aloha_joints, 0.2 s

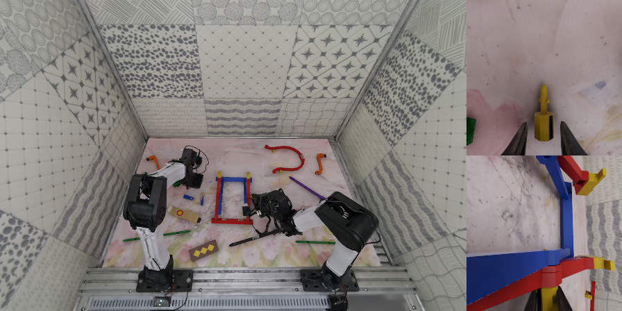R joints 40 101 29 43 2 -70, 324 -46 37, 69 53 -50, 58 2 82, 18. L joints -9 111 72 -34 1 6, 406 239 26, 28 -9 -96, -27 -96 1, 35. Camera -118 57 881, 64 -1 -77, 0 -100 0
[-0.158, 1.932, 1.258, -0.596, 0.025, 0.112, 0.38, 0.693, 1.761, 0.507, 0.752, 0.026, -1.221, 0.20]

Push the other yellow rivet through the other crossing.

[-0.161, 1.946, 1.243, -0.560, 0.022, 0.102, 0.37, 0.693, 1.761, 0.507, 0.752, 0.026, -1.221, 0.00]
